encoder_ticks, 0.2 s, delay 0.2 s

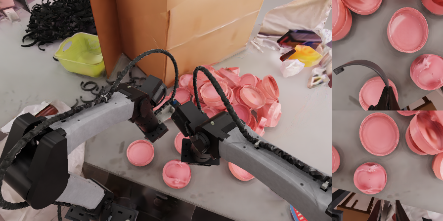R joints 52 84 67 -60 10 40, 206 -10 136, 28 7 -96, 20 -98 -1, 21. L joints -16 77 55 -50 7 18, 266 132 109, 25 -21 -95, -58 -81 2, 3. Camera -109 -8 717, 61 18 -77, 29 -96 0
2645,3006,2811,1371,2167,2500,21,1864,2925,2671,1476,2132,2257,3

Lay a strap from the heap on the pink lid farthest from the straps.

2319,2836,2754,1253,2056,2064,22,1504,2871,2602,1513,1993,1879,0
